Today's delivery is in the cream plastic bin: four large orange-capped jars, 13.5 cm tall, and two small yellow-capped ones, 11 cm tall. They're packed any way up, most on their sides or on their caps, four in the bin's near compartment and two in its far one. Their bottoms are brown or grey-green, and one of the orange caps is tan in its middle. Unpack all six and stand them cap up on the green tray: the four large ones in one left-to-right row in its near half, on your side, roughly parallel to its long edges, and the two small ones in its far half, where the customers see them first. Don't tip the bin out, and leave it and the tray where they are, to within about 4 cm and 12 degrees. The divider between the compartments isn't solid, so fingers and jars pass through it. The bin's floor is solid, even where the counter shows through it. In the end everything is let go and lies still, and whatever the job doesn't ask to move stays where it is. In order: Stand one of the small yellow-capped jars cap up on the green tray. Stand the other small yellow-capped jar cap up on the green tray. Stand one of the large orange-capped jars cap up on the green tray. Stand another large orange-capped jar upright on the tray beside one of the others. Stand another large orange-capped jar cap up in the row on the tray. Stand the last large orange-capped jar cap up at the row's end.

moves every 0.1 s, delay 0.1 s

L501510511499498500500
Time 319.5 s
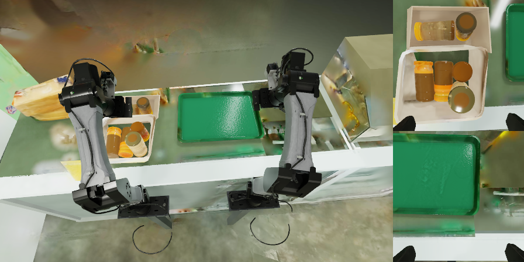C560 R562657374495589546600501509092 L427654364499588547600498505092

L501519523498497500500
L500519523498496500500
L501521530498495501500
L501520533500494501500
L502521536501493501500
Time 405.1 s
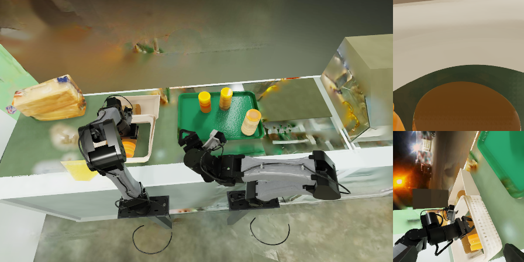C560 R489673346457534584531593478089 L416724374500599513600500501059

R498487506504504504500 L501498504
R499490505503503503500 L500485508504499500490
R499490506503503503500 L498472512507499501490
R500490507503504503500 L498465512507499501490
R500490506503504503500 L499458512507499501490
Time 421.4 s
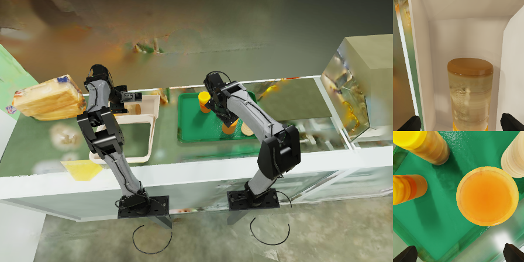C560 R525689383508593536571520432089 L413701408515592536506535407081

R501501494499501500500 L496523487492499501500
R501501494 L497523487492499502500
R501501494 L497523487492499502500
R501501494 L498523487492499501500
R501501494 L497523487491499501500
R501501494 L497523487491499501500
R501501494 L497523487491499501500
R501501494 L497523487491499501500
R501501494 L498523487491499501500
R501501496 L498522488492499502500
R501501497 L498521489492499502500
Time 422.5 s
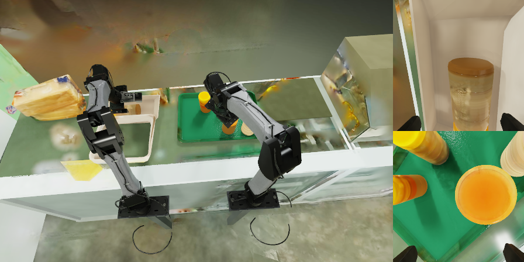C560 R525689382508593537570521432089 L413701408515592536505536407081

R500502498 L497521488492499502500
R501501498 L496521488492499502500
R500501498 L496521488492499502500
R500501498 L497521488492499502500
R500501498 L497521488492499502500
L497521488492499502500
R501501499 L497522488492499502500
L497521488492499502500
L497520489493499501500
L497518491494499501500
L497518491494499501500
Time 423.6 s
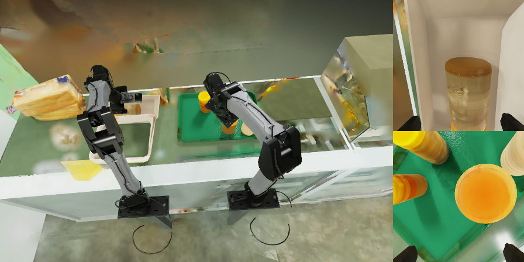C560 R525689382508593537570521431089 L413702407514593535506535406081

L498517491494499501500
R501501499 L498517492494499501500
L498517492494499501500
L498517491494499501500
L498517492494499501500
L497517491494499501500
L497517492494499501500
L498517492494499501500
L498517492494499501500
L498517492494499501500
R492496498505501503500 L500532491492498502500
R484493496511502506500 L502546491490498502500
R482490498512502506500 L501546493491497502500
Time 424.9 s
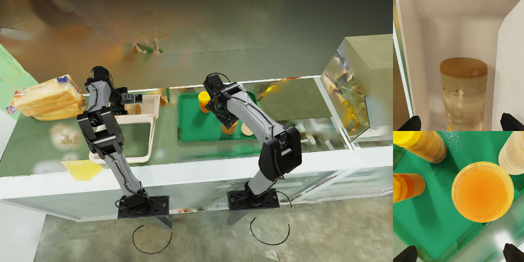C560 R525689380508593536570520431089 L413705405514594532506531405081

R473483499518503510500 L503541501494497502500
R467479499522504513500 L504534507498498502500
R472484500519504511500 L503525507
R470479500521505514500 L503526507
R468477500523506515500 L503527506
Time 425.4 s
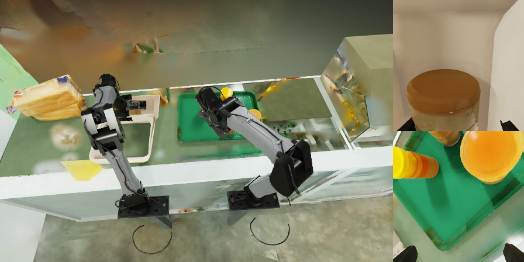C560 R516687373499587549568536437089 L414717406513595527507527404081

R472481500520505513500 L503525503
R470477499521506515500 L503525502
R469475498523507518500 L503524502
R463475491526506519500 L503525502
R462472488527507522500 L504526501
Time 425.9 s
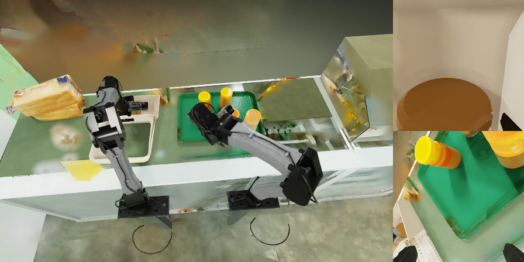C560 R506683366489575565563556446089 L415722408513595528507527404081

R464469490527508523500 L502516501499499501492
R466468490527509524500 L500509502500500501492
R467471488527509523500 L501509501499500501484
R467474486526510522500 L501509499498500501484
R468473484525510523500 L501510497498499500484
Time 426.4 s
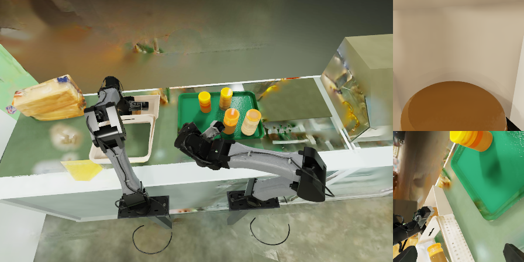C560 R492679355476552582550579465089 L414723410512594531507530405064

R469473483525510523500 L502511494496499500484
R476480496520510519500 L502511494496499500484
R483485510516510515500 L501511494496499500492
R490486514510509512500 L502511494496499500492
R493488511507507508500 L502511494496499500492
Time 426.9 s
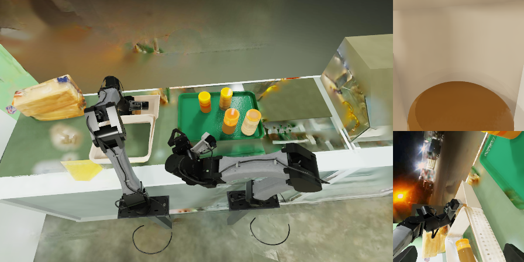C560 R483675349473528592534592482089 L414723411512594532507531405059

R495489505504504506500 L502511494496499500490
R495490502502502505500 L502511494496499500490
R495492502502501504500 L501497500500499501490
R495492502502501504500 L501483506503499502490
R496492503502501504500 L501470511507499503490
R496492503502501504500 L502463510507499503490
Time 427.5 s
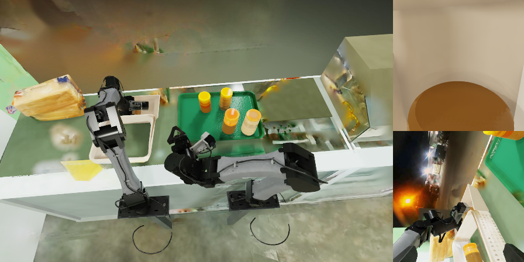C560 R482674350474524593529594484089 L414723411512594532507531405059

R496493503502501504500 L504457508506500503490
R496493503501501503500 L508447504505499503490
R497494503501501503500 L511437501505498502490
R496494502501501503500 L514426499504495501490
R496494502501501503500 L508428504508495502490
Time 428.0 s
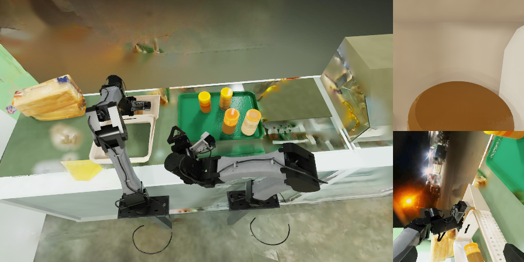C560 R482673350474524593528594484089 L418721407513596524509523403059

R496494502501501503500 L509422503508493502490
R497494503501501503500 L508429501508493502490
R497494503501501503500 L514433499502489499490
R496494502501501503500 L520436498499485496490
R496494502501501503500 L522436498497480493490
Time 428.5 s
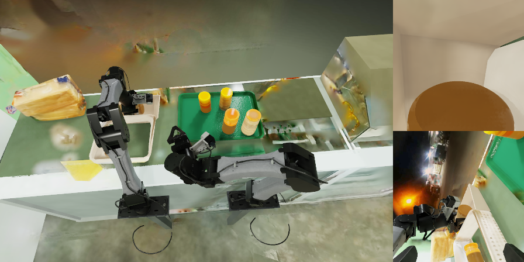C560 R482673350474524593528594484089 L423708406513597520518517403059

R496494502501501503500 L523444496495478491490
R496494502501501503500 L522458491492475490490
R496494502501501503500 L522470487489474489490
R496494502501501503500 L523476486489474488490
R496494502501501503500 L523475487491474488490
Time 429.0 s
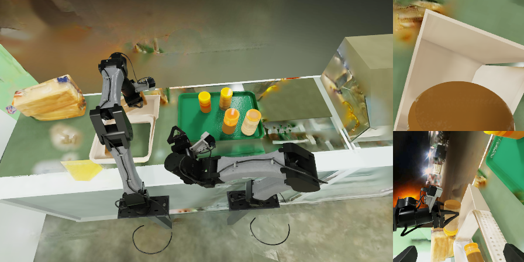C560 R482673350474524593528595484089 L430695405516598515544506411059

R496494502 L523469487494475488490
R497495501 L524463487496475488490
R498497501 L525468485495475488490
L526472483494475488490
L527473485496474488490
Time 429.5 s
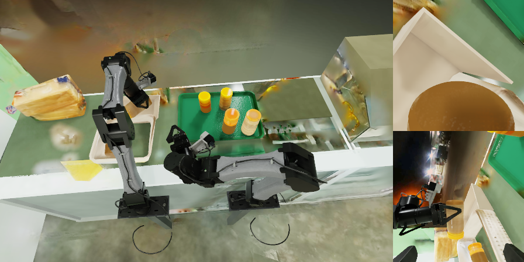C560 R481672350474523594526595484089 L436692401522597507569489429059

L527473487497474487490
L528470486498474487490
L528464489500474488490
L528462489501474488490
L529463489501474487490
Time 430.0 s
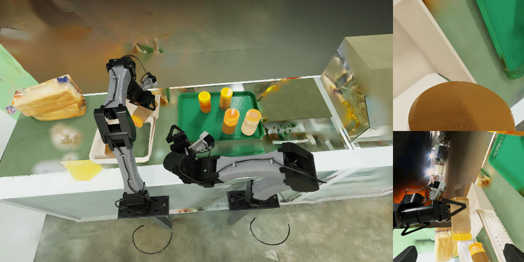C560 R481672350474523594525595484089 L443694396529596502586475456059

L529465489500474487490
L529467489500473487490
L530467490500474487490
L530467490500474486490
L530466491501474486490
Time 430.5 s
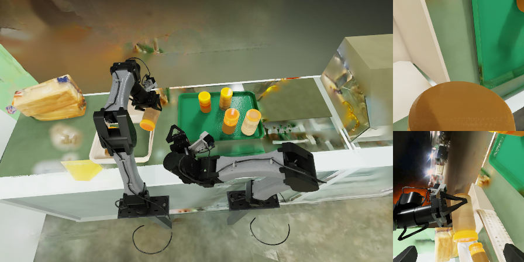C560 R481672350474523594525595484089 L451693392535594502593466488059

L530466491501473486490
L530466491501474485490
L531466492501474485490
L531467493501474485490
L531467494501474485490
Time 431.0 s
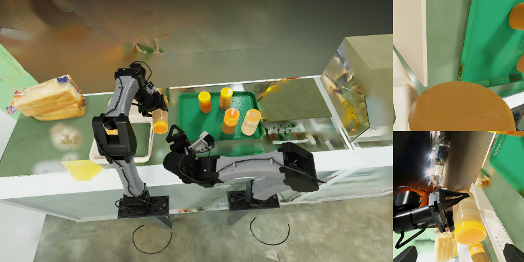C560 R481672350474523594526595484089 L459692387540591506589460521059

L525467498503481486490
L523466499504483486490
L521467499505484487490
L522468497505485487490
L522467497505486488490
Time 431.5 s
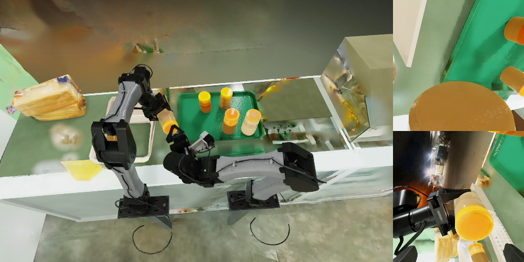C560 R481672350474523594526595484089 L464691384543590510578458545059

L521467499506487488490
L519468500507489488490
L516469501508493489490
L514468503509496490490
L511471504509499492490
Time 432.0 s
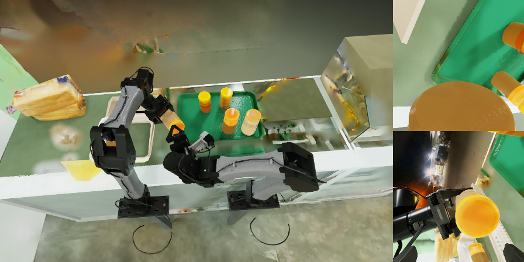C560 R481672350474523594526595484089 L467691382543589513570458558059

L510474503508500493490
L509474503508501493490
L509474503508501493490
L510474503508501493490
L510474503508501493490
L510474503508501493490
L510474503508501493490
L510474503508501493490
L509474503508501493490
L508477503508501494490
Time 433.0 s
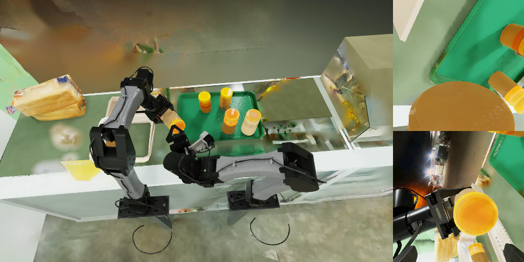C560 R481672350474523594526595484089 L467689382545588514568456559059

L506483504506501496490
L504489505504501497490
L504492505504501498490
L504492505504501498490
L503492505504501498490
L503492505504501498490
L503492505504501498490
L503492505504501498490
L503492505504501498490
L503492505503501499490
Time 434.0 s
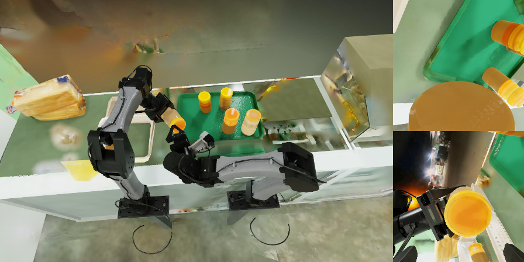C560 R481672350474523594526595484089 L469686382548586517566452558059

L502493504503501499490
L501493504
L501495503
L501495503
L501495503
L501495503
L501495503
L501495503
L501495502
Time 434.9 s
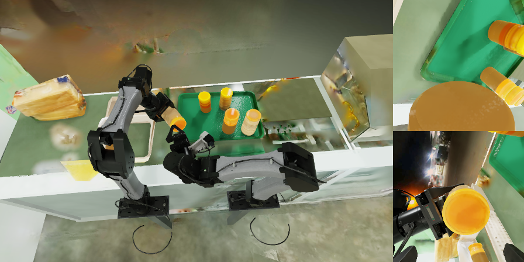C560 R481672350474523594526595484089 L469685382548586518566451557059

L501497501
hold
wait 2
R499505503501499499500
R498510507501498498500
R497513511
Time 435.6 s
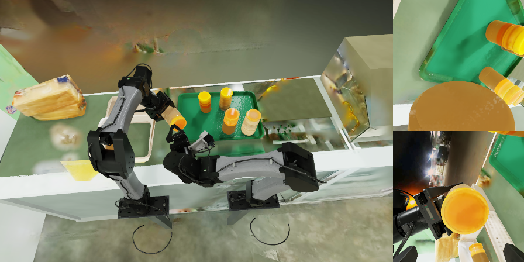C560 R481671351474522594525596485089 L469685383549585518566450556059

R496517512501497498500
R493517516501495499500
R490516519501494501500
R486508524501494503500
R481501525501493504500
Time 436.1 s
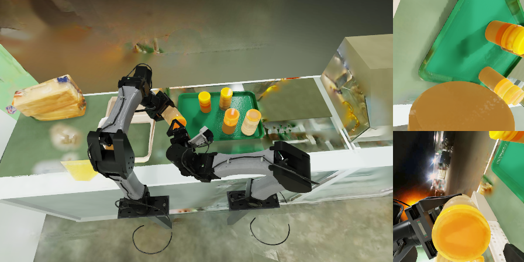C560 R481674360477519596525596487089 L469684383549585519566450556059

R480500523501492504500
R480499521501492504500
R481496517501492504500
R482496514501492504500
R483496511501493503500
